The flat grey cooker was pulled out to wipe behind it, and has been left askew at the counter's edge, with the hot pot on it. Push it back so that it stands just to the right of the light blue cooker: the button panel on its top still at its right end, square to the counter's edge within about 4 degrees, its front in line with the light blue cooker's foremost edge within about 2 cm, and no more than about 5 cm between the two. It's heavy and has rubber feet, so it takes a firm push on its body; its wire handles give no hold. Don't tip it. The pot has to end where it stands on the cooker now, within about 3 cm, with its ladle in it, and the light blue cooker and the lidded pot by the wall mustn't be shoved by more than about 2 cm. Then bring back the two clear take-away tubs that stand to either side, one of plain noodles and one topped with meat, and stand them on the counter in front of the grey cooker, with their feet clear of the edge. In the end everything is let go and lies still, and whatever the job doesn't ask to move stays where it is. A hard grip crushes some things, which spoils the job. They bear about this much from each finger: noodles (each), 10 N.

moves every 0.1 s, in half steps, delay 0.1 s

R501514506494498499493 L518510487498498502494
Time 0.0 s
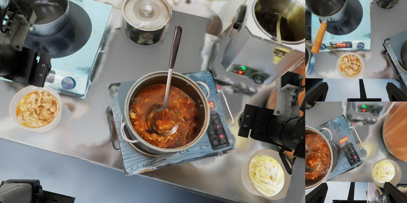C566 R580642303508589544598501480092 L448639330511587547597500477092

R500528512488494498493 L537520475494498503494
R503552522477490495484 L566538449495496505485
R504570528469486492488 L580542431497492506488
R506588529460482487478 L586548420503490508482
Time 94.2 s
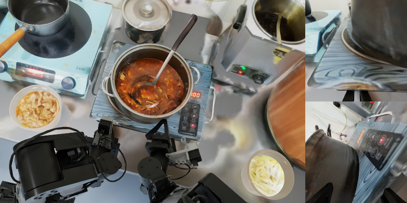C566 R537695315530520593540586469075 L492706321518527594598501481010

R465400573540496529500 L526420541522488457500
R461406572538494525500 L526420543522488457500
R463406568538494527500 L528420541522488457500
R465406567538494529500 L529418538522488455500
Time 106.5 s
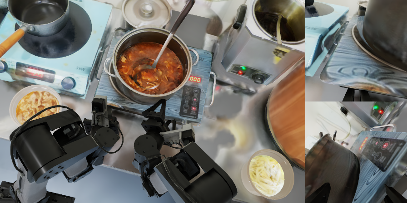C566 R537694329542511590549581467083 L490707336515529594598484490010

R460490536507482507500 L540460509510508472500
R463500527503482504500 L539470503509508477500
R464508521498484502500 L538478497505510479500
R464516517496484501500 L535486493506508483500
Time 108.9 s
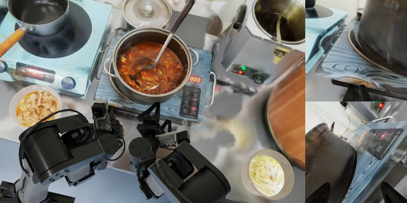C566 R534697328539514591551579466083 L494704333516524596597476489010

L504506497
L500506498
L498506498
L498504500
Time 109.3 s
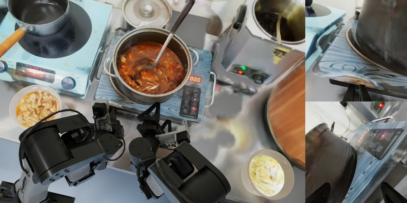C566 R534697328539514591551579466083 L494704333518524595596476488010

L498504498
L498504500
hold
hold
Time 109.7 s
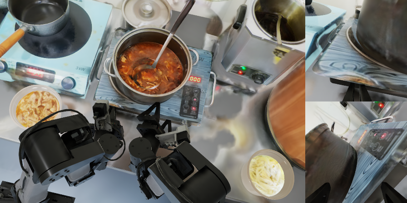C566 R534697328539514591551579466083 L494705333517525595597477489010

hold
R502502500 L495496493496500497500
L490492487491498493500
R504498485490498489500 L481490482487498490500
R503492473485498478500 L477496477482498488500
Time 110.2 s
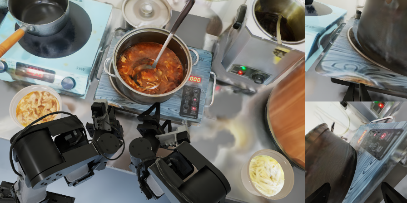C566 R534698328539514591551579466083 L493702332517526595595472490010

R514486466475500465500 L470504474476494489500
R520476467470502454500 L466508472472492490500
R539480473463506446500 L460506471468488486500
R553492477456510439500 L453514468464484487500
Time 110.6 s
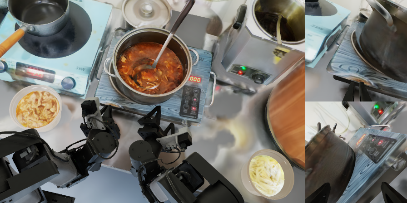C566 R536694324541517590561568459083 L490696330518530594591459496010

R580500483445516435500 L443518467462480487500
R604502490436520432500 L439518470460478487500
R628496495426522433489 L434508473460474485506
R635490498417518438489 L428498475459470483506
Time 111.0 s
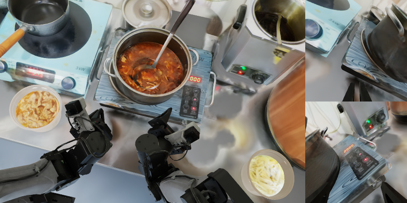C566 R551693322556525579570537439078 L483694325515542590585448510012

R636490488408506448485 L415490471457466480508
R630494473400496459491 L404492464455464478505
R612500445393480470487 L391492454450460474508
R593502427390470478491 L386494445448456473505
